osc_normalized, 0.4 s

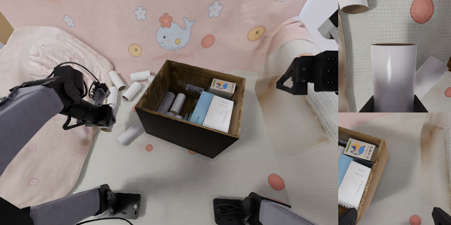R 270 -266 327, 49 1 -87, 0 -100 0, 92. L 269 266 99, 23 -13 -97, -3 -99 12, 38. Camera 50 19 565, 49 4 -87, 5 -100 -1

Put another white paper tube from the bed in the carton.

[0.000, 0.000, 0.000, 0.000, 0.000, 0.000, -1.00, 0.205, -0.338, 0.612, -0.005, -0.075, -0.016, 0.25]
